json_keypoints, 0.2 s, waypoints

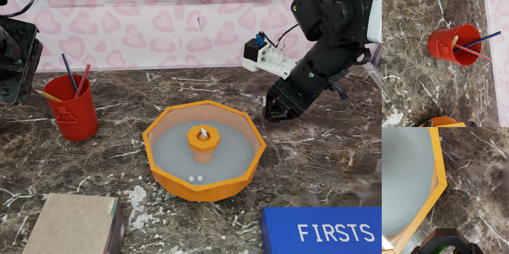R 393 -167 140, 27 30 -92, 73 -69 -1, 39. L 342 233 265, 62 10 -78, 78 -24 58, 27. Camera -56 19 543, 71 -4 -70, -6 -100 0
{"right": {"points": [360.7, -202.7, 249.8, 371.2, -147.1, 140.0, 414.0, -187.4, 139.4]}, "left": {"points": [267.7, 221.6, 358.3, 360.2, 227.6, 278.5, 323.4, 238.8, 250.8]}}

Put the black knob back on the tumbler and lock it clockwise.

{"right": {"points": [349.2, -162.9, 279.9, 361.9, -109.6, 170.6, 398.1, -139.2, 170.3]}, "left": {"points": [267.9, 221.5, 358.3, 360.6, 227.4, 278.6, 323.1, 238.8, 250.4]}}
